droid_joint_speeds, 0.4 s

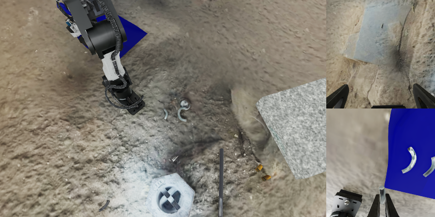R joints -104 77 49 -63 0 -38, -49 -595 79, 1 1 -100, -92 -40 -2, 8. L joints 12 78 98 -83 7 12, 280 439 308, 46 -2 -89, -2 -100 1, 94. Camera 151 -13 772, -27 -28 -92, -72 69 0

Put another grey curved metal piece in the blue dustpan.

[-0.50, 0.42, -0.13, 0.54, 0.01, -0.17, 1.00, 0.00, 0.00, 0.00, 0.00, 0.00, 0.00, 0.00]
